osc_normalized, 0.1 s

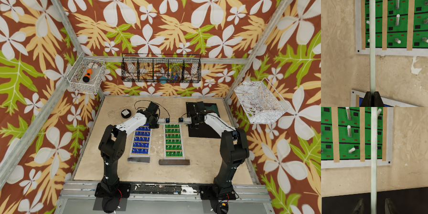R 420 -165 78, 27 36 -89, 95 3 31, 27. L 414 55 80, 31 -34 -89, -95 -2 -32, 5. Camera -87 33 909, 62 0 -78, 2 -100 1

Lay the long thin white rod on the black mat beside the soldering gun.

[0.000, 0.000, 0.000, 0.000, 0.000, 0.000, 0.53, 0.000, 0.000, 0.000, 0.000, 0.000, 0.000, 1.00]
